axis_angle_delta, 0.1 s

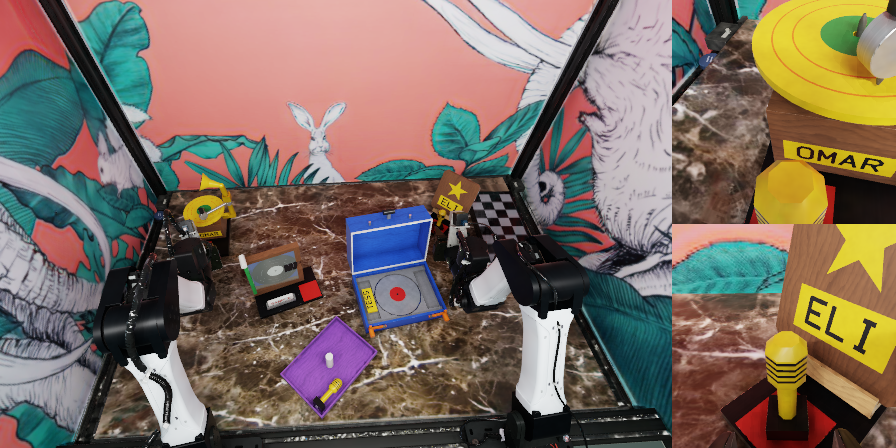R 499 -272 54, 98 0 -21, 0 -100 0, 41. L 484 401 54, 86 30 -41, 31 -95 -4, 11. Camera -86 54 827, 63 -3 -78, -6 -100 -1

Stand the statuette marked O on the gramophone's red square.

right position: 0.0 0.0 0.0; gripper: 4.2
left position: 1.9 1.1 2.8; rotation: 0.01 -0.97 0.25 8.4; gripper: 0.0
